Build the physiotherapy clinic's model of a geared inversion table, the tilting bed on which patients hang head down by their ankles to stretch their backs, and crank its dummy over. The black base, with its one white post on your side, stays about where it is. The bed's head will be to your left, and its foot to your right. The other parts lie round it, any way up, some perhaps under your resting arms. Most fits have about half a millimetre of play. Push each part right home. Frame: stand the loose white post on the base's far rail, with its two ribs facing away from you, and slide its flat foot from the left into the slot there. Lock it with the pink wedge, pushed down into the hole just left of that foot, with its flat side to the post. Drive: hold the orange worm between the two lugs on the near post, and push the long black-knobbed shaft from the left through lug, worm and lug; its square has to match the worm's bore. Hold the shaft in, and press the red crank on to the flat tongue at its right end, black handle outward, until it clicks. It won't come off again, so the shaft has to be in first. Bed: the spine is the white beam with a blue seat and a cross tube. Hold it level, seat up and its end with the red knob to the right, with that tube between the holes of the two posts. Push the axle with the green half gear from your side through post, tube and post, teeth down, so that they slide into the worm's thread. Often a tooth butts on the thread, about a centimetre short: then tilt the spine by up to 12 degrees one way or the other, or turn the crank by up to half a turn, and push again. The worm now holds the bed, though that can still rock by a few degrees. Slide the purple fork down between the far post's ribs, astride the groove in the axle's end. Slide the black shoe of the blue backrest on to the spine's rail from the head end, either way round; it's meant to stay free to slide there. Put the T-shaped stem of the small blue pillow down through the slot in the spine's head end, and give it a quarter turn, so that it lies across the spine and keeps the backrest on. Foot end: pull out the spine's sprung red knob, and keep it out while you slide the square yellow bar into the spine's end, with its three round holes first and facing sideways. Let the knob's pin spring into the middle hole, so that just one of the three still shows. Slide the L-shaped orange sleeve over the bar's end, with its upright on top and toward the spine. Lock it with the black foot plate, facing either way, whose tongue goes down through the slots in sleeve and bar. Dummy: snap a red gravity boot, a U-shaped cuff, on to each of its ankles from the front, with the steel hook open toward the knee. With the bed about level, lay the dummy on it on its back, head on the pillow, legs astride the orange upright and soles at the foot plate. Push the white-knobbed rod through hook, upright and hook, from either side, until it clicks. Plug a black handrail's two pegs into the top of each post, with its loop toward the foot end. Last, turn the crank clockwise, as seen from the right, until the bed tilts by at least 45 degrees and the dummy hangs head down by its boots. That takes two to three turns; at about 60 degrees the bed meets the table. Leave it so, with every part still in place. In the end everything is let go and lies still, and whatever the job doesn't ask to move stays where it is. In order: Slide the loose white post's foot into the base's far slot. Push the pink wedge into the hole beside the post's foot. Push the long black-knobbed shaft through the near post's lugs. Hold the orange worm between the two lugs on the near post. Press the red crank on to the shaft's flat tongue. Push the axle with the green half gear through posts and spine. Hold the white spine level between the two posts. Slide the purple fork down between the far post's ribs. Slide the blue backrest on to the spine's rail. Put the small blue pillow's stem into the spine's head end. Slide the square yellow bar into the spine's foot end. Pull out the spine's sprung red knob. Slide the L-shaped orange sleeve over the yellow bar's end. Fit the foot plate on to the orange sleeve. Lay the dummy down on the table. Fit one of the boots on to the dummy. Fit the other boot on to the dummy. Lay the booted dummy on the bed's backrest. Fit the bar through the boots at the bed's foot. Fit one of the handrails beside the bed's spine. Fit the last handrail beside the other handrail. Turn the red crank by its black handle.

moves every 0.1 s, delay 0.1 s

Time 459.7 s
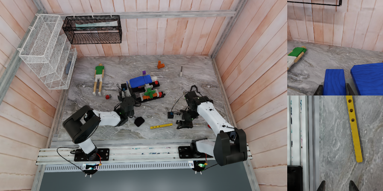C561 R545727317455587481497520598031 L468703375482509598598493519028

R484508517511492537500 L502503500499492499490
R486504515511496531500 L502504501499495499490
R488503512509498526500 L502504501499497500490
R490499508508497517500 L501503503
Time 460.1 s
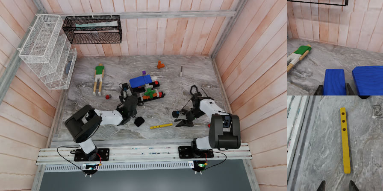C561 R544732323434573484487510599031 L468703375475510596596493525028

R492498505507497510500 L499502505500499500490
R492496502504498507500 L499502504
R492495499501499507500 L501502504
R492495496499500507500 L502502503
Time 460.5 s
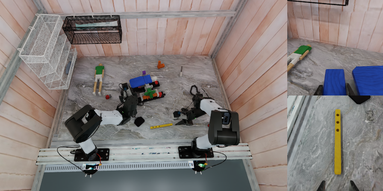C561 R544733326431571488483500599031 L468703375475510596596493525028

R492494495498501507500 L502502503
R492494495497501506500 L502502503
R492494494497501507500 L502502503
R492494494497501507500 L502502503
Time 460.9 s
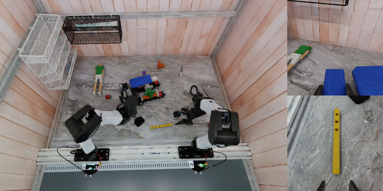C561 R544733326431571489482499598031 L468703375475510596596493526028

R493494494496501507500 L502501503
R492494493496501507500 L501501503
R492494493496501507500 L501501502
R492494493496501507500 L502501502
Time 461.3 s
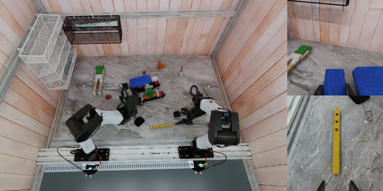C561 R544734326431571489482498598031 L468703375474509596596492526028

R492494493496501506500 L502501502
R492494493496501506500 L501501502
R492494493496501507500 L501501502
R493494494496501506500 L501501502
R492494494496501506500 L501501502
R492494493496501507500 L502501502
R493494494496502507500 L501501502
R495499495496503508500 L501500501
R495504495495503509500 L500499501500500500490
R496507495494503510500
R495507494494503511500
R489505493494502510500 L500499501500500500514
R483503491494501509500 L500499501500500500508
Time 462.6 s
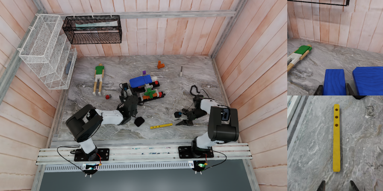C561 R545737326429569488484500599031 L468703375474509596596492527028

R481502491495501508500 L502499495500500500506
R481503492494502508500 L506497488
R482503492494503508500 L508496481
R482503494494503507500 L509494475
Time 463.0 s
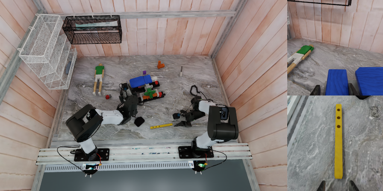C561 R543740325428569488483499598031 L468703374472509596596493528035

R482503493494503507500 L508492474
R482503493494503507500 L505491475501501497500
R486501493494503507500 L502492483501500497500
R488499494494503507500 L501495488501501497500
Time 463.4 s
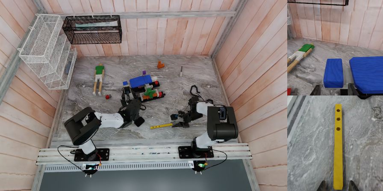C561 R540742325428569488483499598031 L470702368473510596596495528035

R490497494493502507500 L500496493501501497500
R491496492493502507500 L501496494501501497500
R495498494496500504500 L502495494501502497500
R499500498499499500500 L502494495502502497500
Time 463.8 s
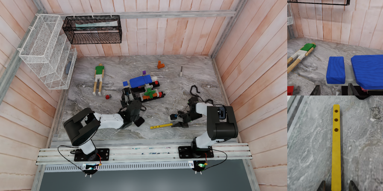C561 R540742325428568489484499599031 L470703367472510595596496529035

R499500498 L503493495502502496500
R499499498 L503493495502502496500
R499499498 L503493495502502496500
R499499498 L503493495502502496500
R499499498 L503493495502503496500
R499499498 L503493495502503496500
R499499498 L503493495502503496500
R498499497 L503493495502503496500
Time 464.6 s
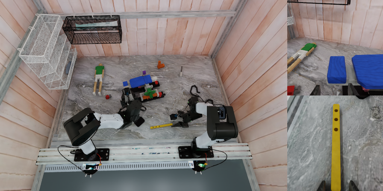C561 R540742326428568489484499599031 L469703367471510595596496529035

R498499497 L503493495502503496500
R498499497 L504493496502502496500
R498499497 L504496498501502497500
R498499497 L503498500
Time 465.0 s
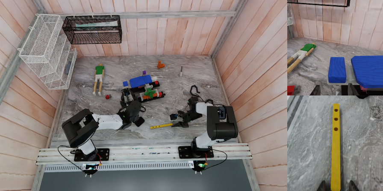C561 R540742326428569489484499599031 L470701366472510596596494528035

R498499497 L502499500
R498499497 L502499500
R498499497 L502500500
R498499497 L502500501
R499500498 L502500501
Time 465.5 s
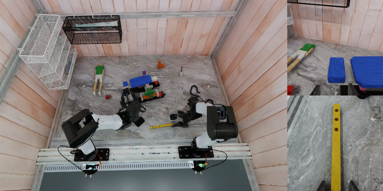C561 R540742325428569488483499599031 L470701366473509596596493528035

R499500498 L502500500
R499500498 L502500500
R499500498 L502500500
R499500498 L502500500
R499499498 L502500500
R499500498 L502500501
R499500498
hold
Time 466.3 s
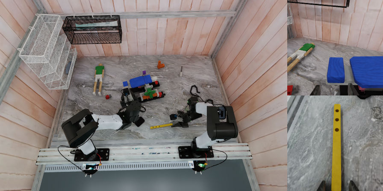C561 R540742325428569488483499598031 L470701366473510596596492528035

hold
hold
R499499498499500501469
R499499498499500501469
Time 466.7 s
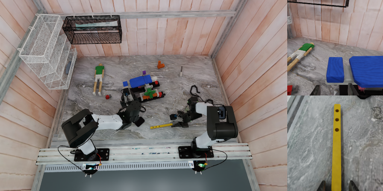C561 R539742325428569488483499598021 L470701366474510596596493527035

R499500499499500501488
R499500499500500501490
R499499499500500501490
R500499499500500501490
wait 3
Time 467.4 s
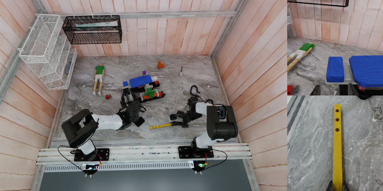C561 R539742325428568488482499598011 L470701366474510596596493527035

hold
R502489502500502502490 L503493499501500498500
R504479504499502503490 L507487498501500497500
R509467504500502501490 L510482495499501497500
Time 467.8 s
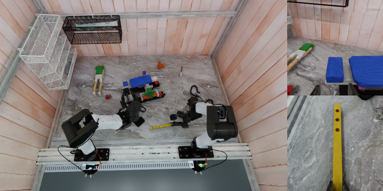C561 R540742324428568486482501598011 L471701366474510596596492527035

R514458506502501500490 L511481492498501498500
R512459512510507502490 L512483489495501500500
R509464516516512504490 L513487488493501503500
R509466523524516505490 L519495489489503506500
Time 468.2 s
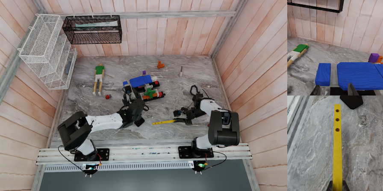C561 R543731328427568494487495599011 L476693364478512597596487524035

R511466530529518506490 L523502490487504508500
R518466539533518505490 L526505492486504509500
R523466546536518504490 L528508494485504510500
R531471552538515502490 L530515497484504511500
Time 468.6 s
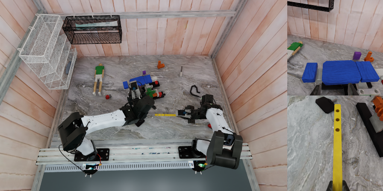C561 R548722335426562525504467594011 L486686362483520596597489520035

R538475557539513500490 L530517498484503511500
R545476565539509496490 L529520500484501509500
R548476570540506492490 L529521502485500508500
R544479568538502490490 L524524507486498506500
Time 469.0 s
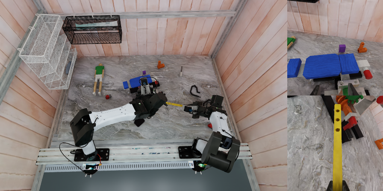C561 R557718347431551551518444581011 L496686363485530594598494517035

R541479566537499488490 L520527511487496506500
R532478564537495488490 L519530514488496504500
R524479562535492488490 L519531515488495503500
R515478561535490488490 L516533515489495502500
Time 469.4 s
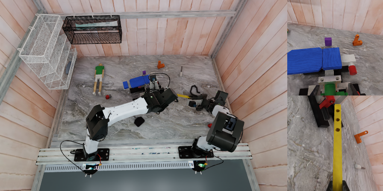C561 R569720365434540563515424564011 L508689367484541590598495519035

R510477562536488488490 L514533516490494502500
R498470564538485490490 L509533515491494502500
R486464565539482491490 L507532514492494502500
R474455558539480492490 L503530511494495502500
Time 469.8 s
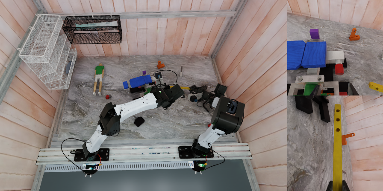C561 R571720383429528564504410544012 L516695372483549586597493524035

R467449550538480494490 L501528510495496502500
R466448537533482496490 L500520505497498503500
R467451527528484497490 L502512502499499503500
R473458518523488498490 L500509500500499503500
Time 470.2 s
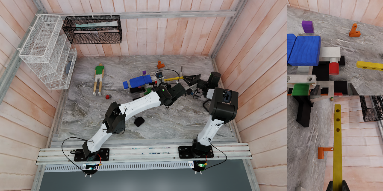C561 R561710397417513554494401515012 L518699374482552584596491526035

R478463514519491498490 L499510501500499504500
R488476508512495499490 L496512502499499505500
R495486504506499500490 L496513502499499505500
R499491503504501500490 L496513502499499505500
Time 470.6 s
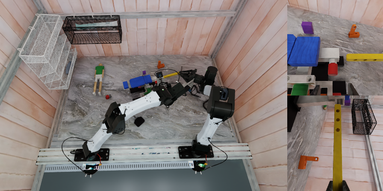C561 R554703399412507546492400501012 L518698374482552584596490526035

R500491504503501500490 L496513502499499505500
R500492504504501499490 L497512502499499505500
R500492504504501499490 L496512502499499505500
R500491504504502499490 L497512502499499505500
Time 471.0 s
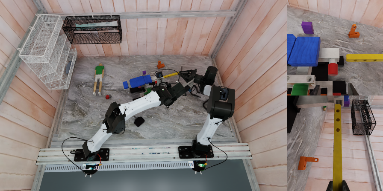C561 R554703399411507546493400502012 L518698374482552584596490526035

R500491504504502499490 L497511502500499505500
R501491504505502499490 L497511502500499504500
R500491504505502499490 L497511502500499504500
R501491504505502499490 L497511502500499504500
R500491504505502499490 L497511502500499504500
R500491504505502499490 L497511502500499504500
R500491504505502499490 L497510502500499504500
R501491504505502499490 L498509501500499504500
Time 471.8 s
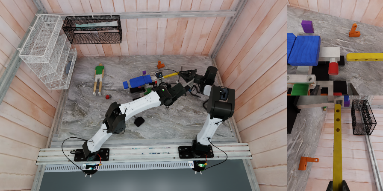C561 R554703399411507546493400502012 L518699374482552583596491526035

R501491504505502499490 L499507501500499503500
R501491504504502499490 L498504501
R500492504504502499490 L498502501
R501492504503502499490 L498500501
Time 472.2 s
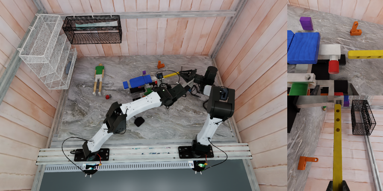C561 R554703399411507546493400501012 L518701374481552583596493527035

R500492504503502499490 L498500501
R500492504503502499490 L498500501
R500492504504502499490 L498500501
R501492504504502499490 L498500501
R501492504504502499490 L498500501
R500492504504502499490 L498500501
R501492504504502499490 L498500501
R501492504504502499490 L498500501
R501492504504502499490 L498498501
R500492504504502499490 L499497501
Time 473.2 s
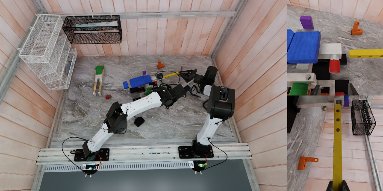C561 R554703399411507546493400501012 L518702374480552583596494527035

R501492504504502499490 L499497501
R500492504503502500490 L500497501
R500493504503502500490 L499498501
R501493504503502500490
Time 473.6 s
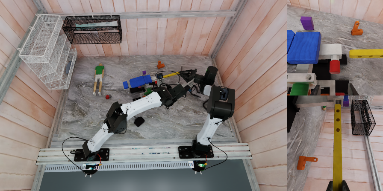C561 R554702399411507546493400500012 L518701374480552583596494527035

R500495503
R500496503
R500496503
R500497503
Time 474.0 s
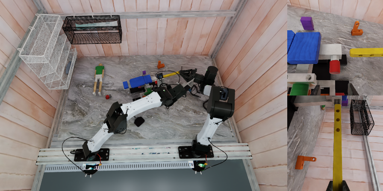C561 R554701399411506546493400499012 L518701374480552583596494527035

R500497503
R499495503503502499490 L497502507
R497492504504502499490 L494505514
R495493503504503499490 L493507517
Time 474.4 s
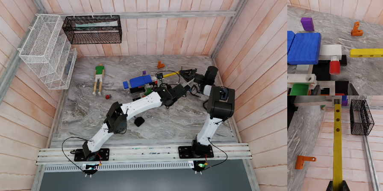C561 R554701399411506546493400499012 L518702374480552583596494527035

R494493502504503499490 L494506517
R494494502504503500490 L497503516
R494492502504504500490 L500504513500503497500
R496490503505503500490 L501507513500503498500
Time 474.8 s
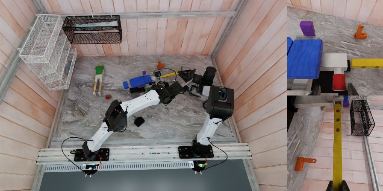C561 R552702399412506546493400499012 L515704380478551583596495529035

R498491503504503499490 L500507513499503498500
R500490503504503499490 L500499511499502497500
R501490503504503499490 L500498507499502498500
R500495501502501499490 L500499504
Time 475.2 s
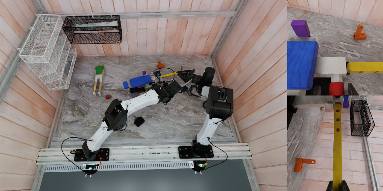C561 R551702399412506547493400498012 L515706383479550584596494528035

R499499498500500499490 L499499502
L502499499
R500498499 L505499495
R500496500 L505499495
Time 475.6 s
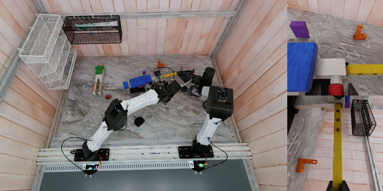C561 R551703399412507547493400500012 L515706383479550584596494527035

R500495500 L503498496
R500494500 L502499498
R500494500 L502499498
R500494500 L502499498
R500494500 L502499498
R500494500 L502500498
R500494500 L502500498
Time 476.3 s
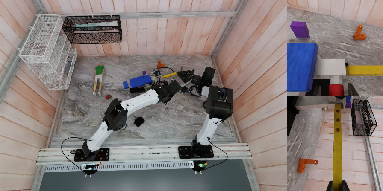C561 R551703399412507547492400500012 L515706383479550584596494528035

R500494500 L502500498
R500494500 L502500498
R500495501 L502500498
R500497501 L502500498
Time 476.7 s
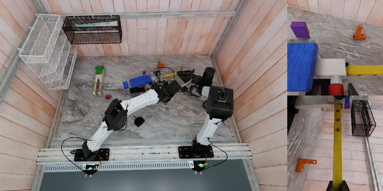C561 R550702398412507547492400499012 L515706383479550584596494528035

L502500498
L502500498
L502500498
R499500503 L502499497498502500500
R497500505501499501490 L502499496497502501500
R494500502 L503500495497502501500
R493500500 L504500494497502500500
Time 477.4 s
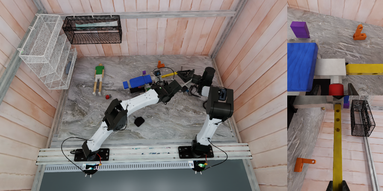C561 R550702399412506547492400497012 L515706383479551584596494527035

R493501499 L504503495497502500500
R493500499 L504504495497502500500
R495500499 L504503496497502500500
R497499500 L504503496498502500500
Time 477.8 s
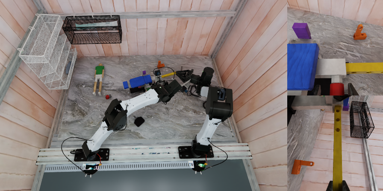C561 R548701398412506546492400496012 L515705382479551583596495527035

L503503499499501499500
L502503501500500499500
R501500500 L502503501
R502502500 L502503501
R502502500 L502503501
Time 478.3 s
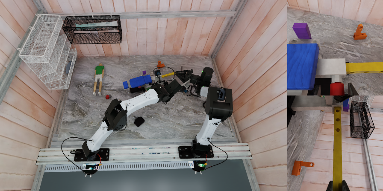C561 R548702398411506546492400497012 L515705382479551583596495527035

L502503501
L502503501
R501502500 L502503501
L502503501
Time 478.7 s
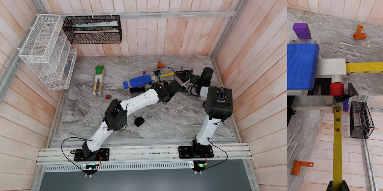C561 R548701398412505546492400496012 L515705382479551583596495527035

L502503501
L502502500
hold
hold
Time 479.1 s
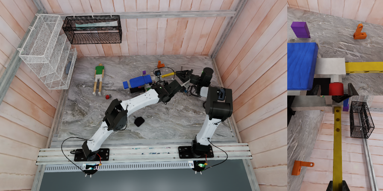C561 R548702398412505546492400497012 L515706382479551583596495527035

hold
R499501500 L501500500499500499466
R498500500 L501500500499500499466
L500500500500500500485
L499500499499500500485
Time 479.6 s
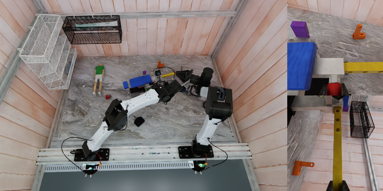C561 R548702398412505547492400497012 L516706383480551583596494527017

L499500500499500500485
L499500500
L501501498
R500500501 L502501496
L503501494499501501490
R500500502500501500490 L504501492
L505502490
R501500502 L506502489498502501490
R501500502 L507502487498502501490
R502500503 L507503487498503501490
R502500503 L507503487498502501490
